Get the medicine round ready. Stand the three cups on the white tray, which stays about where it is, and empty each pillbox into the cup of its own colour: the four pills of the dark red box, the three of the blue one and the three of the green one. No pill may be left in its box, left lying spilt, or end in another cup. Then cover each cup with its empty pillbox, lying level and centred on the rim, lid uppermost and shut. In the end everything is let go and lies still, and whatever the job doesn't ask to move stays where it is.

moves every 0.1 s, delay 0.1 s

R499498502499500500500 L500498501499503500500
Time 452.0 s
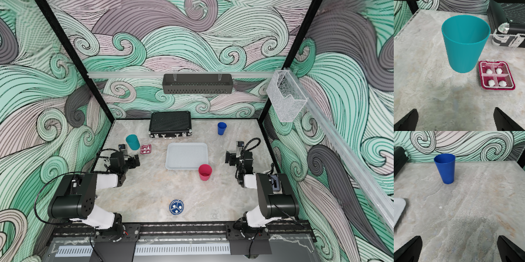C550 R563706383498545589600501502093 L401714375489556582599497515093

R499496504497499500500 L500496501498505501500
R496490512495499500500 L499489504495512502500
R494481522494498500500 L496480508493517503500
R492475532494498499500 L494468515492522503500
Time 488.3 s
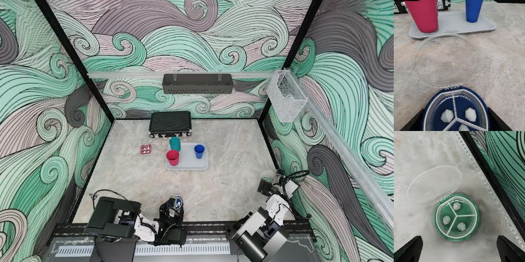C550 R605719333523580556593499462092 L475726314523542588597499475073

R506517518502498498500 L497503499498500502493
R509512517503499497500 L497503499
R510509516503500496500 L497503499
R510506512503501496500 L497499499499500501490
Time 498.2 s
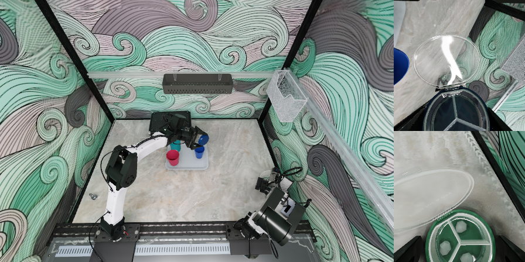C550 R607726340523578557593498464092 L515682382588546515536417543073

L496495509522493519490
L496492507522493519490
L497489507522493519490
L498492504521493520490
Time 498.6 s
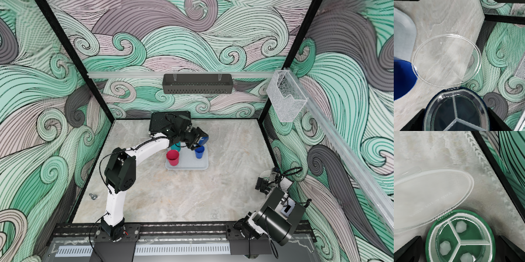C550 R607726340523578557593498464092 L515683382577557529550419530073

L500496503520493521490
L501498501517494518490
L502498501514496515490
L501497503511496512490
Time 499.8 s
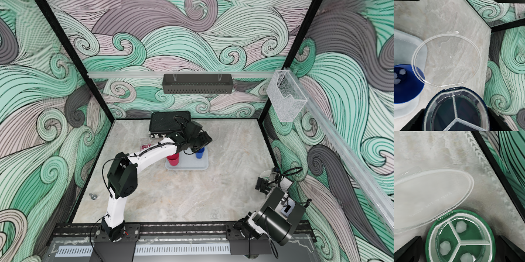C550 R607726340523578557593498464092 L517685379559567546569429515073

L502503504
L502503504
L502502504
L502504504
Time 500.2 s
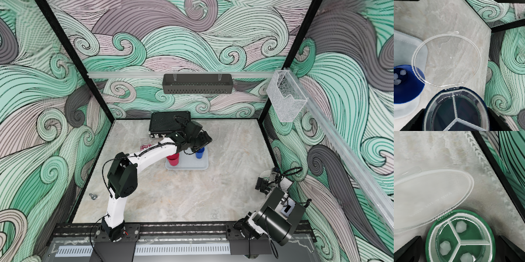C550 R607726340523578557593498464092 L517684380558566547569429514073

L502507502
L501511501
L500510500
L500504500
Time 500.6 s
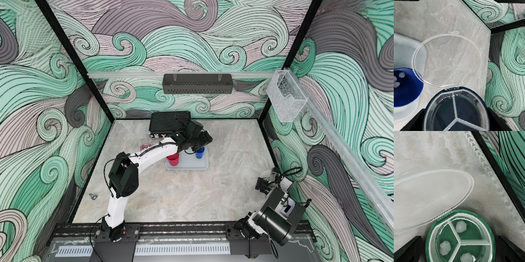C550 R607726340523578557593498464092 L518686380557568546571431514073

hold
L500497500
L500497500
L500497500
L500497500
L500497500
L500497500
L500497500
L500498500
L500498500
R500500500500500500474 L500496500503500500490
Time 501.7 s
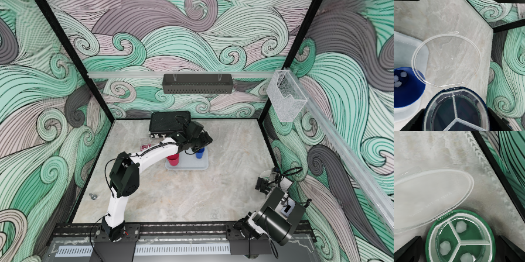C550 R607726340523578557593498464092 L518686380557568546571431514073

R500500500500500500474 L500495501506500501490
R500500500500500500485 L500492501513500503490
R500500500500500500493 L500490500519500505490
R500500500500500500493 L498489500523500506490
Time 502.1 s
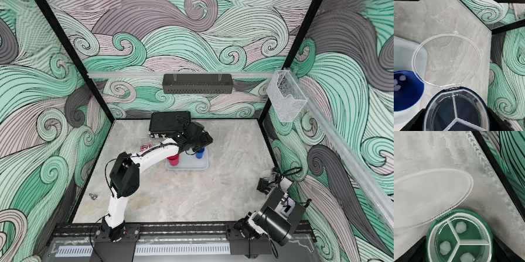C550 R607726340523578558594498465074 L518687380555566551573433509073

R500500500500500500493 L498482502527501506490
L498477506530500506490
L498476507532500506490
R500495500500500500489 L498477507533500505490
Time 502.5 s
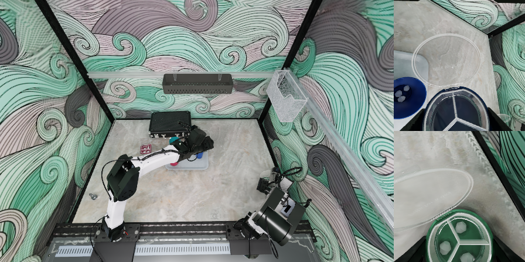C550 R607726340523578558594498465074 L518687380551557564579439491073

R500490500 L498479506533500505490
R501479504 L498478507533499505490
R503469509 L498476507533499505490
R507466523502501498490 L499475506533499504490
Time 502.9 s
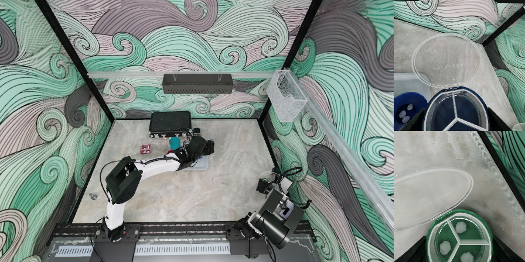C550 R604725338520581555594501465074 L519687381549542577583451474073

R511465537504502496490 L499478505533499505490
R514474546505503496490 L499482504533500505490
R516481549505505496490 L499488503532500506490
R518486552505506495490 L499497502531500507490
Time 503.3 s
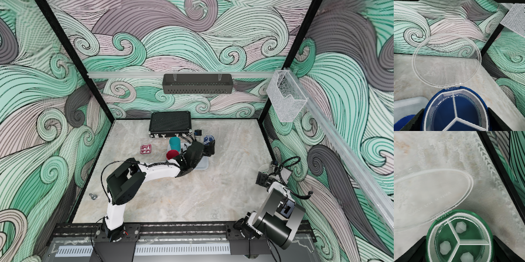C550 R603722347517584552594502467074 L519681383549519585585466459073

R520484556508506493490 L499502501530500508490
R523487555510506492490 L500501499530500508490
R523491551511506491490 L499497498531500507490
R521496540511505492490 L499494497531500507490
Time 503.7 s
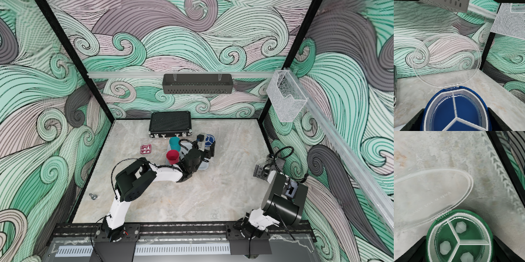C550 R604726358517585549594502465074 L520683385548500587587486452073

R519497532512504492490 L498494496531501507490
R515498521509504493490 L497495495529501507490
R512498515507503495490 L498496493527502507490
R508498510505503496490 L498495494521502505490
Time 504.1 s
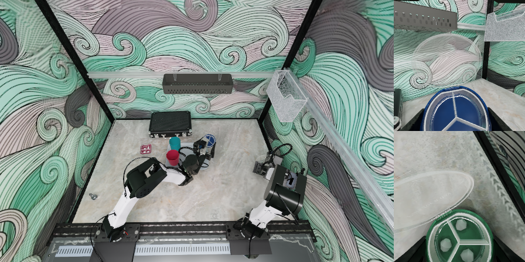C550 R607726364522581555593499464074 L520682385549481585587506451073

R507498507504502497490 L497494496515502503490
R505498505503502498490 L498493498509503501490
R505498505503502498490 L499496498505503501490
R505498505503502498490 L498502498497504503490
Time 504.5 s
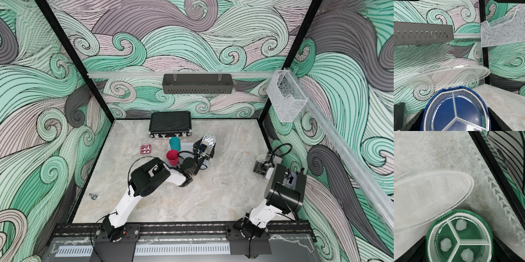C550 R608726365523580555593499463074 L520680384550473582587513452073

R505498505503502498490 L497505497491505506490
R504498504502502498490 L492509495484507509490
R503498503 L488507493479507510490
R502498502 L484508491476508509490
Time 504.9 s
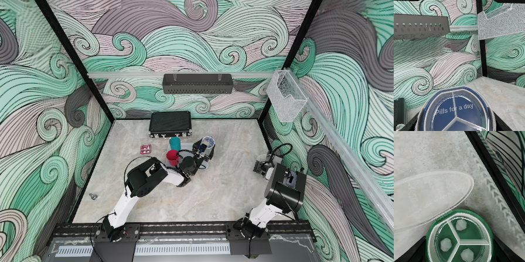C550 R608726366524579556592499462074 L518682383555486583583515447073

R501498502 L483516489474508510490
R501498501 L481529487472508511490
R500498501 L479538486470508513490
L477541485470508513490
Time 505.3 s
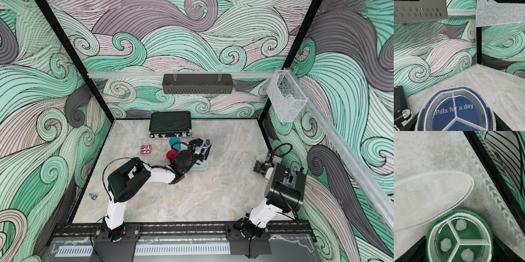C550 R609726366524579556592499461074 L512683381560508580579510440073

L477538485471507512490
R500498501 L482531486477506509490
L485529487480505507490
L487527488483504506490
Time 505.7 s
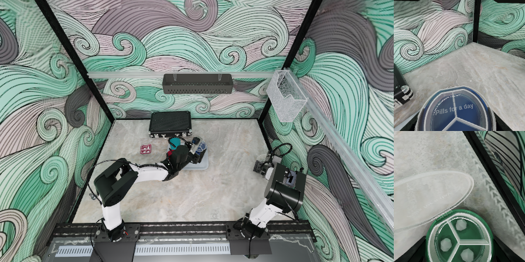C550 R609726366525579556592499461074 L507690379561531573575505434073

L487522490486503505490
L487515491488502503490
L488509492491502501490
L490506494493502500490
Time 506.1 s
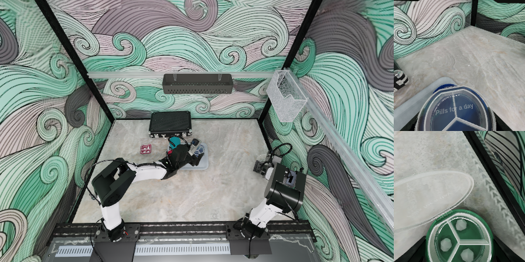C550 R609726366525579556592499461074 L504696377561542567573503432073

L490506495494501499490
L490507495494501500490
L491506494495500499490
L493504494496500499490
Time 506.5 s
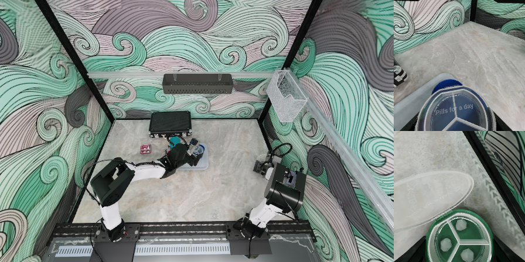C550 R609726366525579556592499461074 L503698377561545565573501431073

L494502494497500499490
L494500495497500498490
L494500495497500498490
L494500495497500498490
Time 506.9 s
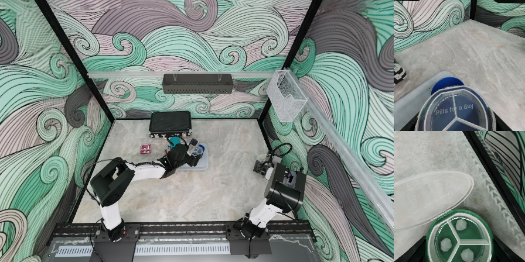C550 R609726366525579556592499461074 L502699376561545565572500431073

L496499496
L498498498
hold
hold
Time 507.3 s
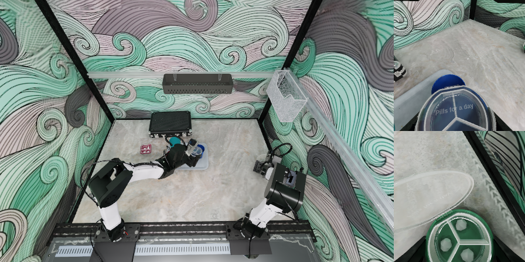C550 R609726366525579556592499461074 L501698376562545564573498431073

L499502500
hold
hold
hold
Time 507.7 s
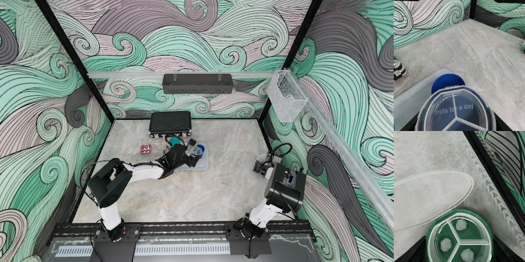C550 R608726366525579556592499461074 L501698375562546564573498431073

R501499501501500500519 L502499504
R501499500501500500519 L503499507
R501499500501500500514 L508497517
L513495526
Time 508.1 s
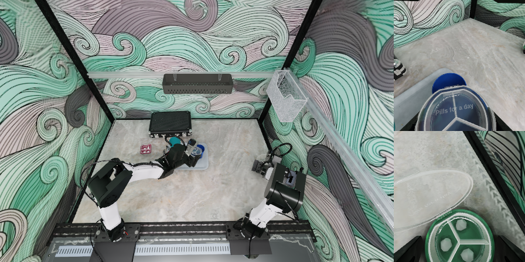C550 R608726366525579556592499462091 L501698376561547564573497432073

R501496501503499499500 L518497532501500500504
R501493501505497499500 L517507530
R500494501504497499500 L512514518499501503490
R500491503509494498500 L509520511499501503490
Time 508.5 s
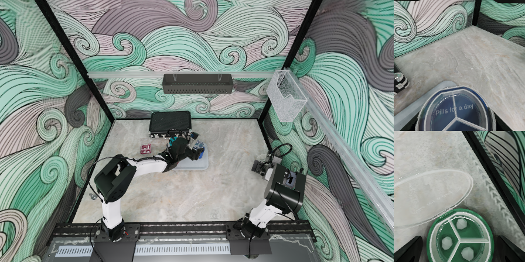C550 R608725366525577558593499462091 L505696385562544565574497432073

R500490504514491496500 L507521508500501503504
R500493503512491497500 L507516508
R500492507516489495500 L507514508501501501490
R500491512519487494500 L507510508503501500490
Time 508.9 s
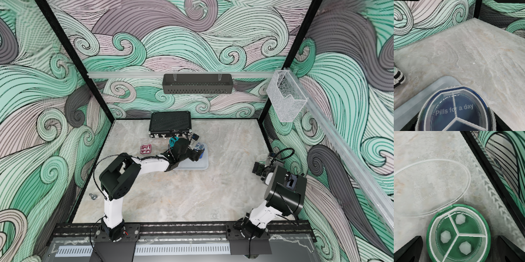C550 R608724365523571567594501467091 L505702385560548564574496433073

R499494510517488495500 L507507508503501499504
R498499509517488495500 L507507507503501499500
R497497511519487494500 L506508506503501500490
R498499509518488494500 L506507505
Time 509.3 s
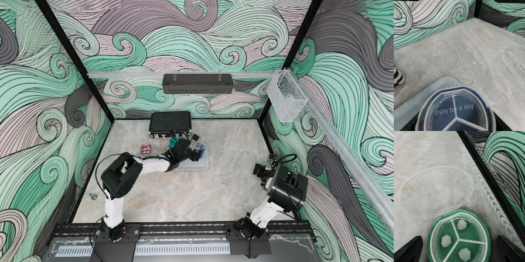C550 R608725366519559579597502475091 L505702386561547564574496432073

R498500509515489494500 L505508505502501501504
R498498508512491495500 L505508504
R497499506508493496500 L504508504502501501490
R497501503506495498500 L505508504
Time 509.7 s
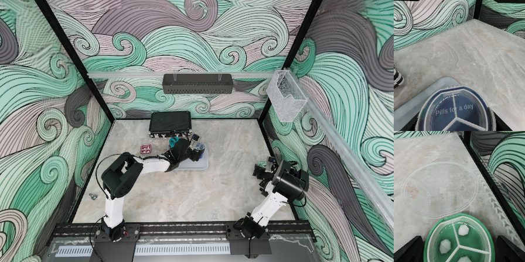C550 R608725368516548586598501482091 L505702386561546564574496432073

R498501502504496498500 L505508504501501501504
R498504500502497499500 L504508503
R498504499 L503502503501501501490
R498505499 L502502501
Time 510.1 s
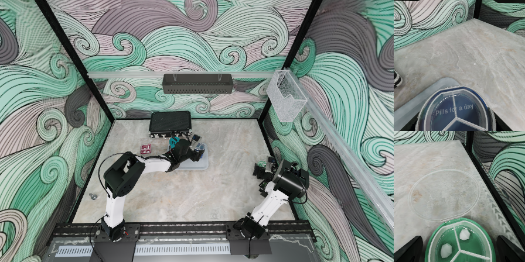C550 R609724369515544588599499483091 L506704387561545564573498432073

R497507499 L501502500500501501504
R497507498
R498507498 L500501499499500500490
R499504499
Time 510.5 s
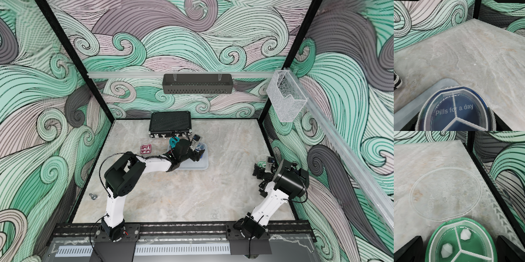C550 R608725369514545588599499484091 L506704387562545564573498432073

L500501499499500500504
hold
L500501499499500500490
R500500500500500501474 L500501499499500500515
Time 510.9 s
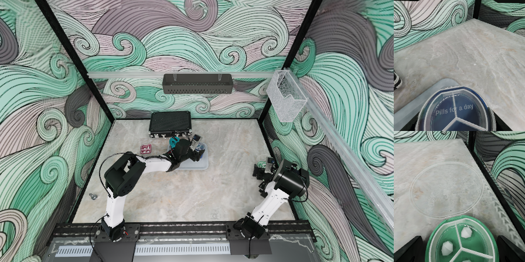C550 R608725369513545588599499485091 L506704387562545564573498431073

R500500500500500501474 L500502499499500500516
R500500500500500500486 L500501500500500500512
R500500500500500500493
R500500500500500500493
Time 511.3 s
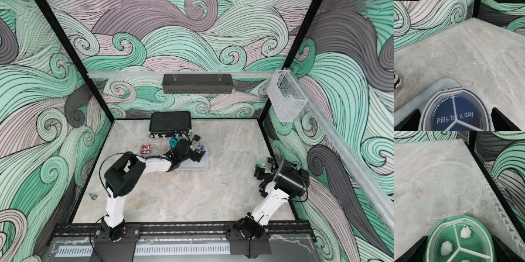C550 R608725369513545588599499485074 L506704387562546564573498431087

R500500500500500500493
R500495500500500500490 L497497497
R500490500 L494495494
R500478500 L486489486
R500466500 L479484478
